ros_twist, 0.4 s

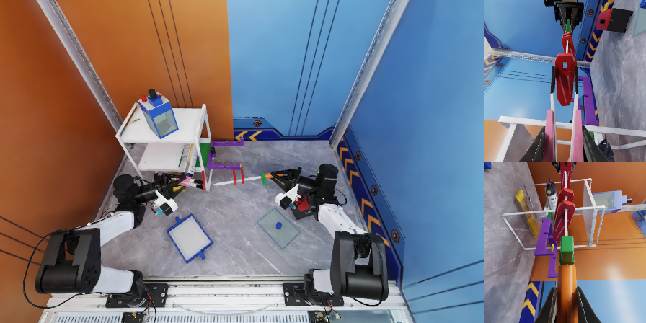R 340 -178 246, 43 90 -6, 9 2 100, 18. L 322 150 240, 36 -93 1, -11 -5 -99, 32. Camera -125 -63 879, 64 0 -76, -1 -100 -1

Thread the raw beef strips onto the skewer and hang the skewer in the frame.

right_twist: {linear: {x: -0.004, y: 0.024, z: 0.000}, angular: {x: 0.00, y: 0.00, z: 0.00}}
right_gripper: {position: 0.000}
left_twist: {linear: {x: -0.001, y: 0.002, z: -0.001}, angular: {x: 0.01, y: 0.00, z: 0.00}}
left_gripper: {position: 0.020}
